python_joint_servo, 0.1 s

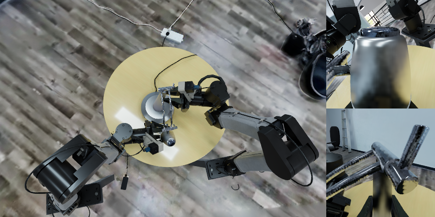R joints 19 94 33 59 -57 -3, 307 -73 185, 24 97 -2, 97 -24 2, 27. L joints -51 118 34 77 42 42, 182 -72 86, -5 -99 -9, -79 10 -60, 42. Camera 97 21 775, 26 -13 -96, -18 -98 8
right.servo_j([0.338, 1.647, 0.572, 1.037, -0.988, -0.049])
right.gripper.move(0.027)
left.servo_j([-0.890, 2.059, 0.593, 1.344, 0.732, 0.728])
left.gripper.move(0.042)

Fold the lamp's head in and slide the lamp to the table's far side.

right.gripper.move(0.000)
left.servo_j([-0.845, 2.083, 0.659, 1.285, 0.781, 1.063])
left.gripper.move(0.000)
